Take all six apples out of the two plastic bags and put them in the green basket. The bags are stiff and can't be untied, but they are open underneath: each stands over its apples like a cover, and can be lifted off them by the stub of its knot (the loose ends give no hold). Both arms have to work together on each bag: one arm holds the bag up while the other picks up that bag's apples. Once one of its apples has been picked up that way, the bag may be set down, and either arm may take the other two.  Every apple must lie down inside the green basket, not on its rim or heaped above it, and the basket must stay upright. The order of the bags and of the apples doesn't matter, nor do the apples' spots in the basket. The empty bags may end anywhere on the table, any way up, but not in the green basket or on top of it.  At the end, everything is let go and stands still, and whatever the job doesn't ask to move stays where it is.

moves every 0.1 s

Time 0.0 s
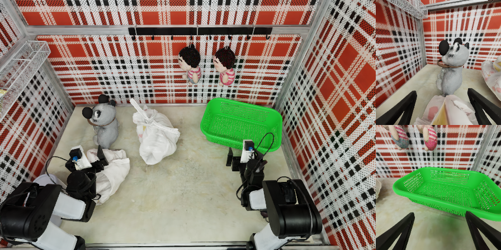C550 R557695381501520598600499499092 L399684372473499596596494527093

L502495490498501500500
L505490480496502500500
L505487475489504500500
L506491478483507500500
L505507482473509501500
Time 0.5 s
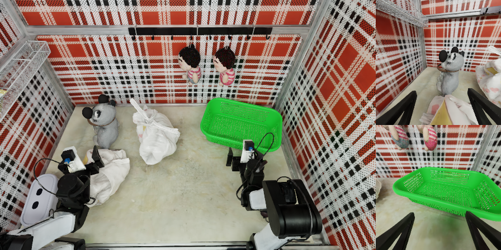C550 R557695381501520598600499499092 L400673365477499597597494523093

L508521487465511501500
L508528486462512501500
L509528483462512500500
L509524479463512500500
L510517477465513500500
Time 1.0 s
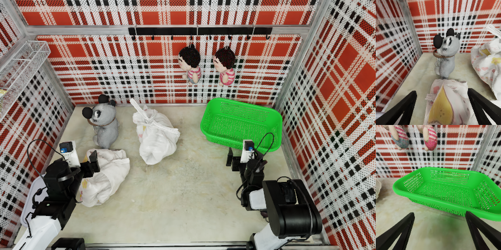C550 R557695381501520598600499499092 L401674360487534593599500514093

L510511476468513500500
L509507474470513500500
L510506474470514500500
L509505474471514500500
L510503474472514500500
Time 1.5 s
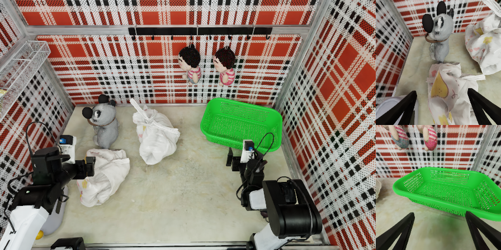C550 R557695381501520598600499499092 L403672354498563578600502500093

L510503474473513500500
L509503477479511500500
L507500479486508500500
L505499481490506500500
L504496484492505499500
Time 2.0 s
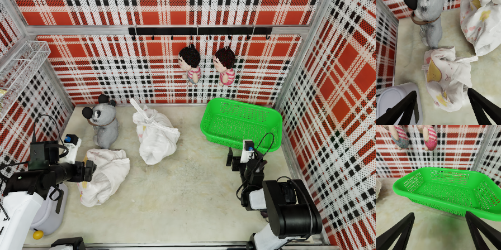C550 R557695381501520598600499499092 L405674348504578562600502491093

L503493488494504499500
L503492489495504499500
L503493490495504500500
L503494493496503500500
L502494496498503500500
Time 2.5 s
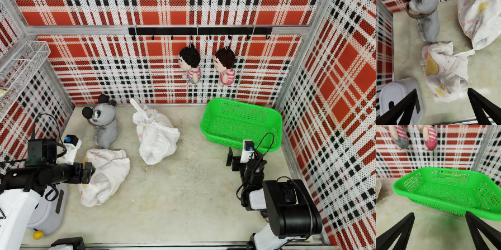C550 R557695381501520598600499499092 L405673344506583555599500488093

L502495497
L502494498
L502494500
L502493500
L501494501
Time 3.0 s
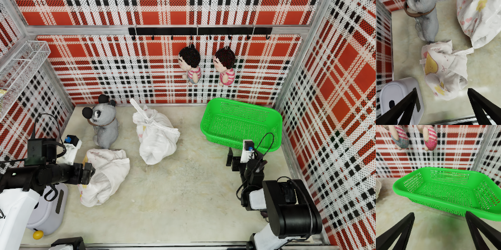C550 R557695381501520598600499499092 L406672344507583555599501486093

L501496500
hold
hold
hold
hold
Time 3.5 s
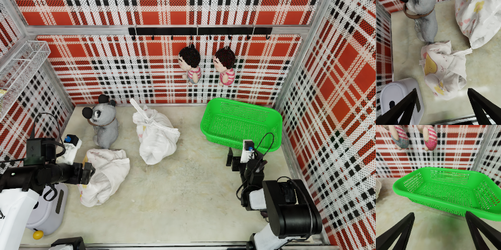C550 R557695381501520598600499499092 L406672344508583555599500485093

L505509508500498500488
L510518516500497500488
L513528524500495500481
L512536527500493500487
R486500496498497499500 L509536529501491500485
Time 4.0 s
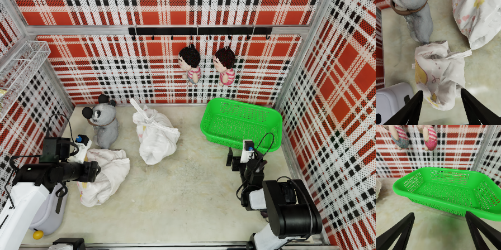C550 R557695381501520598600499500092 L411680348509585553599499485067

R473500491497495498500 L507533531503491501491
R462499487495492497500 L504532533504492501495
R461498485495492496500 L501534532504492501500
R465501484493493495500 L499530528504493501500
R466505484491493494500 L499526525504495501500
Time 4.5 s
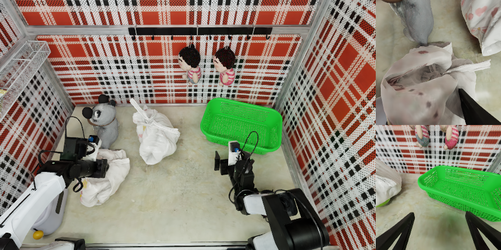C550 R540694376487525596599497514092 L413692358506585553599499490061

R466506484490493493500 L499517519504496500500
R466503486491493493500 L499513515504497500500
R465500488492493493500 L499510508502497501460
R465500488493493494500 L500509504501497501460
R465500488493492494500 L499509501500497501460
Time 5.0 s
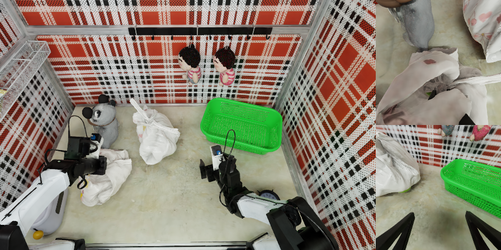C550 R525695370476536590596493528092 L414694362506583556600500490022

R466499488493492494500 L498509500500497501479
R465496488493492494500 L499509499499498501484
R464495488494492494500 L499509499499498501487
R464495488494492495500 L499509499499498501488
R465497488493493495500 L499508498499498501488
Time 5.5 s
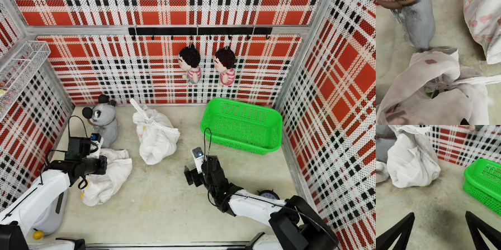C550 R507695364464546582589489545092 L414694363505582557600500492013

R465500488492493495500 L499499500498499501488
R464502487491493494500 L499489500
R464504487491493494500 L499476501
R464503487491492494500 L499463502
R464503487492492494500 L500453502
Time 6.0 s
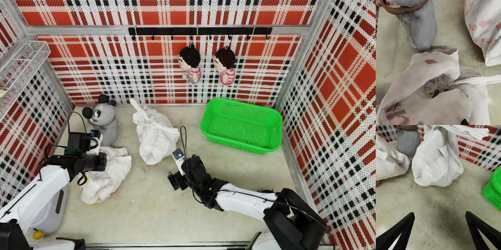C550 R490695359457555571581488558092 L413689365503583556600501493013

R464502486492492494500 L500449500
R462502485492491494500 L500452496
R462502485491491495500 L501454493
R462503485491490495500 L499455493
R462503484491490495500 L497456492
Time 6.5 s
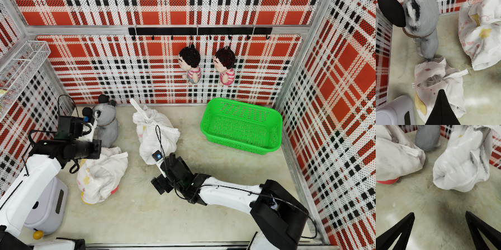C550 R474695354452564560572489569092 L413671366503582557600501493000

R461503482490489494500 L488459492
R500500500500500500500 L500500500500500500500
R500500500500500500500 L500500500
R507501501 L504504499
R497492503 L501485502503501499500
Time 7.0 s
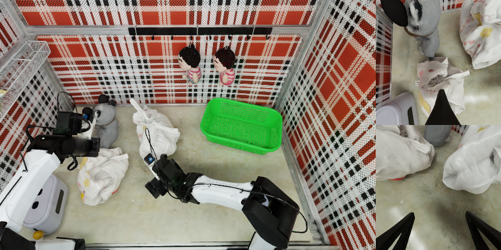C550 R470697351451568555567490573092 L412671366502584554600501494000

R497491504 L500482502505500499500
R497491504 L500482502504500499500
R497491504 L500482502504500499500
R497491503 L498491496505499499540
R498492503 L497502490504499499540
R499495502 L497515483503498499540
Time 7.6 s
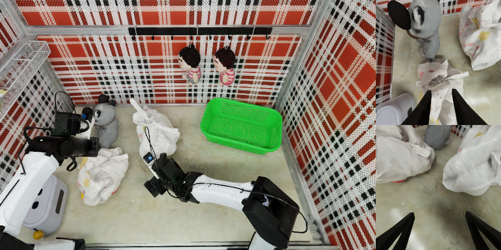C550 R469696352450567555568490573092 L412671365502582557600501495043

R500497502 L496521482502497499523
R501498501 L495522485503496499514
R501498501 L495522489503496499500
L495522495504496499500
L495523499504496499500
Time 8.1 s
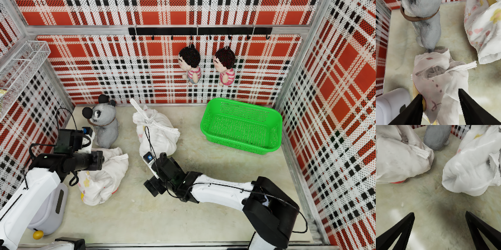C550 R469695352451567556568489573092 L411682359501583556600500498061

L495522508505497499500
L496521514505497499500
L497517519505498500500
L498519520503499500500
L497516516
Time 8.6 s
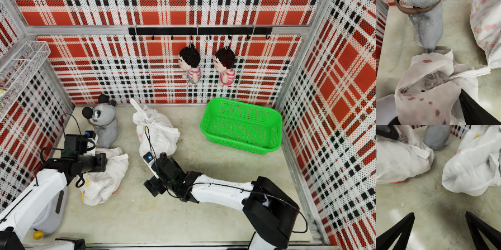C550 R469695352451567556568489573092 L411691363500582557600500500061

L497512511
L497506507502499500460
L498504503502500500460
L498504501501500500460
L498505499500500500479
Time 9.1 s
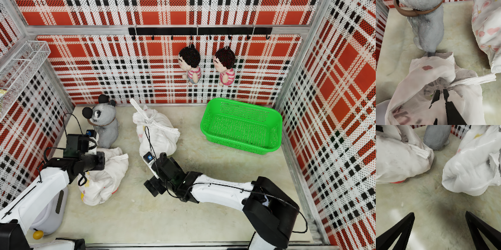C550 R469695352451567556568489573092 L410692366500580560600500501005

L498505498499500500491
L498505498
L499505498
L499503499
L500495498
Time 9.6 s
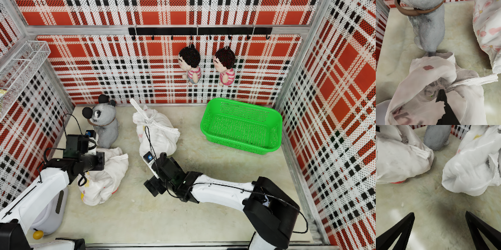C550 R469695352451566556568489573092 L410692366499580560600500501000

L500488498
L501478498
L501468499
L501471500
L501481499
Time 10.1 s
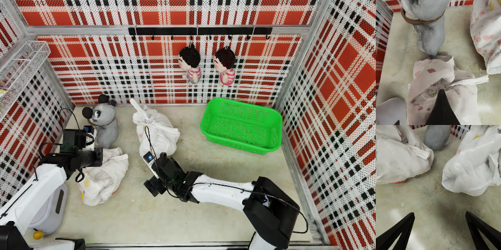C550 R469695352451566556568489573092 L410686366499581559600500501000

L501491496
L501492496
L501491498
L501490499
L501489500
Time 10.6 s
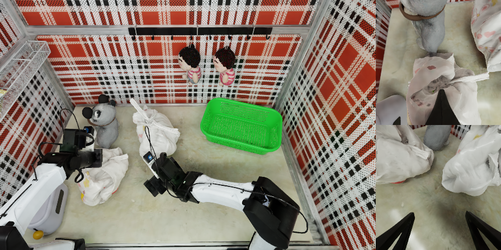C550 R469695352451566556568489573092 L410686365499582557600500501000

L501490501
L501493501
L501498500
hold
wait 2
L500503500500500500540
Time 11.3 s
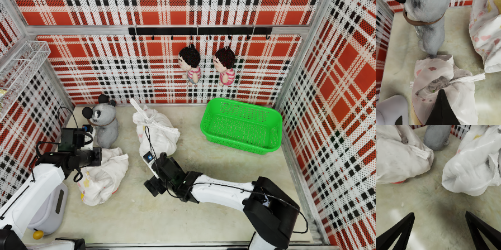C550 R469695352451566556568489573092 L410684365499581559600500501000

L500505500499500500540
L500509500499500500540
L500514500498500500515
L500521499497499501508
L499528498496499501500
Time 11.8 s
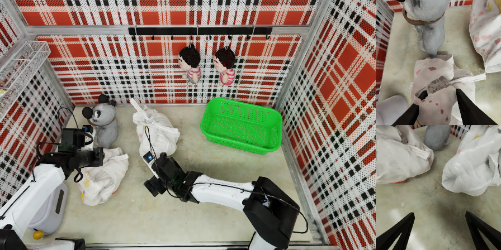C550 R469695352451566556568489573092 L410685365499581559600500501053

L499532498496499501500
L499533499497499500500
L499530501
L499527501
L499521502
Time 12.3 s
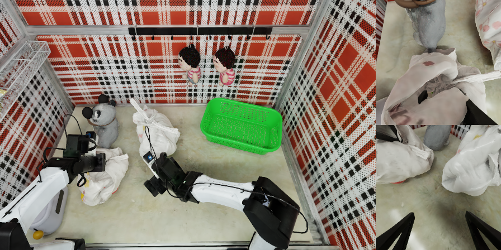C550 R469695352451566556568489573092 L410694364499583556600500501053

L499519502
L499515502499500500460
L499514501498500500460
L499513500498499500465
L499512499498499500483
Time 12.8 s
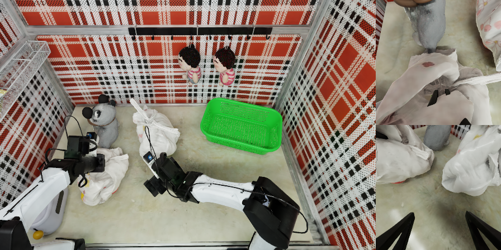C550 R469695352451566556568489573092 L410695365499582557600500501014

L499512499498499500486
L499512499498500500488
L499512498498500500489
L499512497497499500489
L499505497497500501490
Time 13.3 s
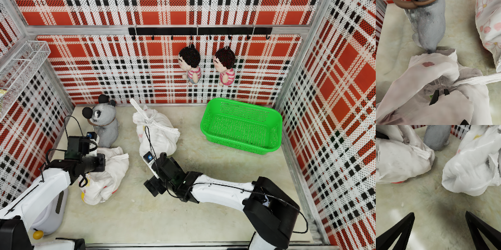C550 R469695352451566556568489573092 L410695366499581559600500501012

L499498498496500501490
L499489498496499501490
L499480498496500501490
L499481497
L499484497
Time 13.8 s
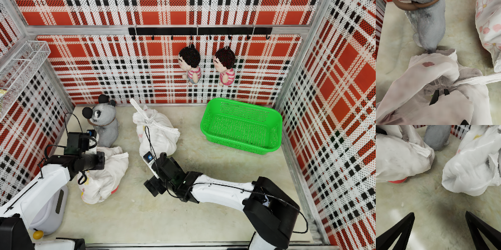C550 R469695352451566556568489573092 L410693366499583556600500501012

L499489497
L499490498
L499489500
L499488501
L499488502
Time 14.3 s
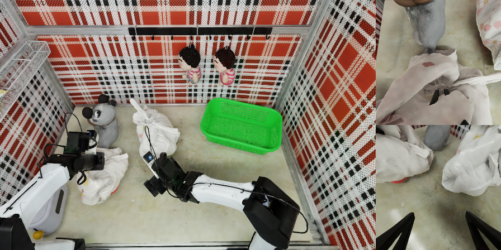C550 R469695352451566556568489573092 L410693365499584554600500501012

L499490502
L499493501
L499496500
L500496500
L500497501
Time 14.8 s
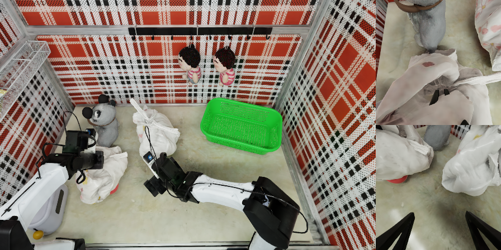C550 R469695352451566556568489573092 L410691365499583555600500502012

hold
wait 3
L500505500
L500510500
L500515500
L500519499
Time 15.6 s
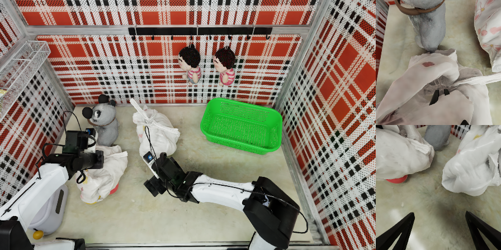C550 R469695352451566556568489573092 L409691366499583556600501501012

L500518498
L500517498499500499526
L500516499500499499526
L500517498499500499520
L500518498
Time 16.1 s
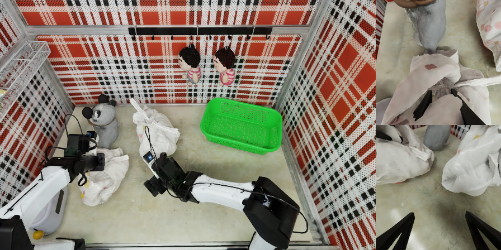C550 R469695352451566556568489573092 L409694365499583556600501501037

L500517498
L500516498
L500515498
L500513498
L501513498
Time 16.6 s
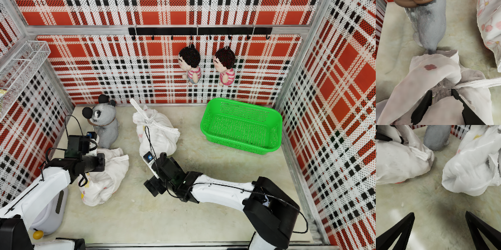C550 R469695352451566556568489573092 L409695365499582557600501502037

L501514497
L500514497
L500512497
L501508498
L501503500
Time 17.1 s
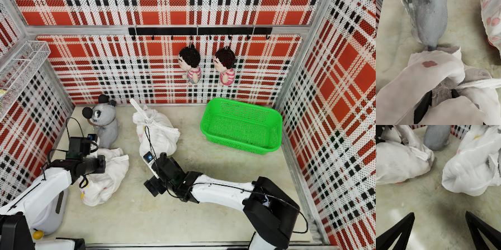C550 R469695352451566556568489573092 L409698365498583556600501502037

hold
hold
hold
hold
L501501499500500500464
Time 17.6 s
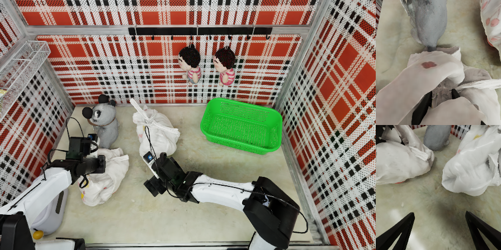C550 R469695352451566556568489573092 L409698365499583556600500502027

L500501499500500500464
L500500499500499500484
L500501499500499500485
L500500499500499500486
L500500499500500500486
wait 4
L500491500
L500482501
L500468501
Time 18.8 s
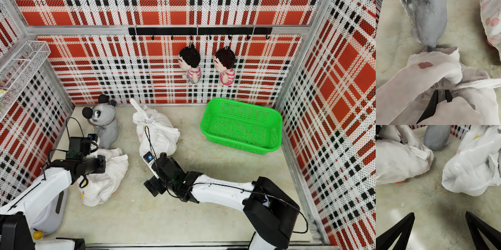C550 R469695352451566556568489573092 L409698365499584555600500502015

L500456503
L500447504
L500446501
L500450497
L500452495
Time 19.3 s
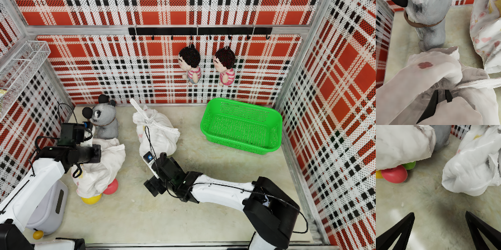C550 R469695352451566556568489573092 L409681367499582557600500502015

R488501496499498499500 L498453495
R476502492498496499500 L496453495
R466503490496494498500 L488457495
R462510487493492496500 L481462495
R465516485491491494500 L472471495496500501490
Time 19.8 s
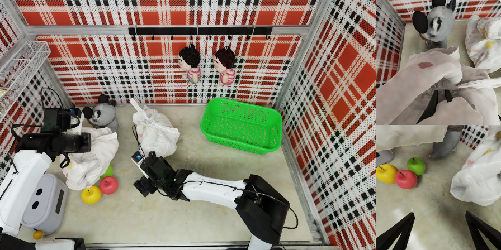C550 R458692350446567552563491577092 L405663367498581558600500504015

R467517484490490494500 L470477495496502501490
R467518482490490494500 L468481495497503501490
R466518482490489493500 L467482496498505500490
R468518482491489493500 L470483498499505500490
R473519483491490493500 L475484499499506500490
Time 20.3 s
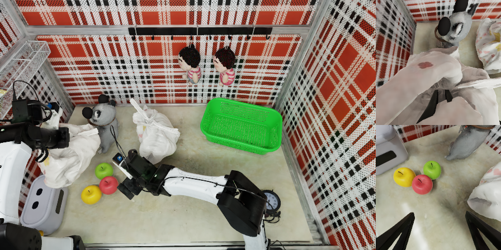C550 R443692346443572540553495584092 L390657366496583556600500507015

R480520485492492493500 L482486500500507500490
R489519488494494494500 L490489500500506500490
R491519489495495494500 L492490500501505500490
R491518490495495494500 L493490501501505500490
R488516491496495495500 L490489501501504500490
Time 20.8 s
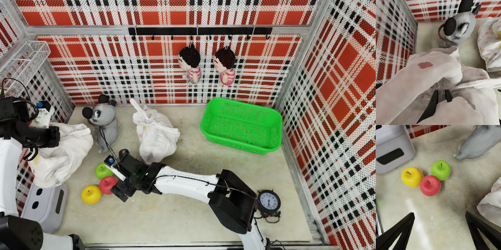C550 R438693344443575533548498588092 L384655365498584555600500505015

R489516491496495495500 L491489502501503500490
R492517491496495495500 L492489502501503500490
R492517492496495495500 L493490502501503500490
R492517492496496496500 L492490502501503500490
R493517492496496496500 L494491501501503500490
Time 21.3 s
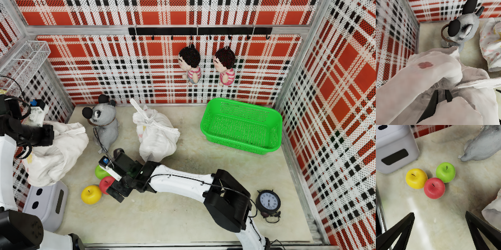C550 R435693343443576530545499589092 L381654365498584555600500504015

R495517493497497496500 L497492501502503500490
R497516494497497496500 L499492501502503500490
R498515495498498496500 L500492502502503500490
R499515495498498496500 L500492502
R499515495498498497500 L500492502
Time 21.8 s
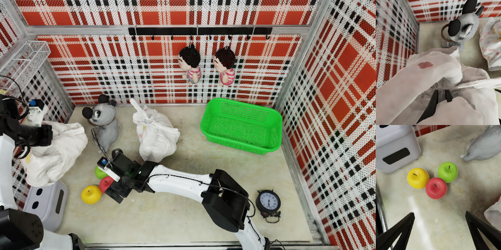C550 R434695342443577528544499590092 L380654365499584555600500503015

R500514496498498497500 L500492502
R500510497 L499494502
R500505498 L500497501
hold
hold
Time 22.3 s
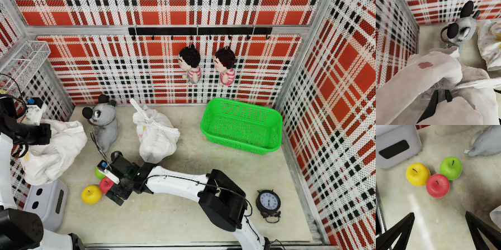C550 R433698341445579526542500591092 L380652365499583556600500501015

hold
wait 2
R492506505500497500500
R484512508500494499500
R478518512500491499500
R477521512499489499500
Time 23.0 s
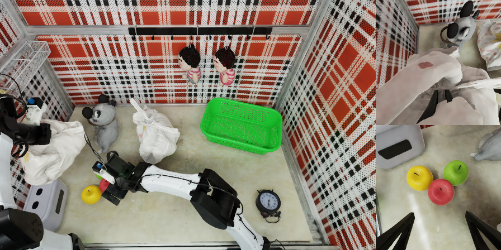C550 R427702342443579522536500593092 L380652365500583556600500501015

R480522512499489499500
R481521513499489499500
R483522512500492499500
R483524509500495499500
R486524507
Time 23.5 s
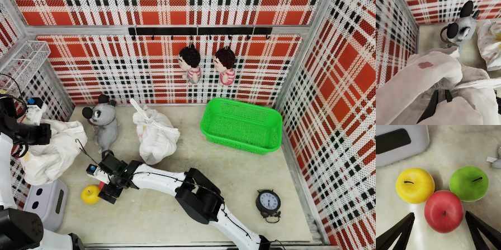C550 R419711345442580516526500597092 L380652365500583556600500501015

R487522507
R490515505
R492509505
R496503504500500501460
R498500504500500501460
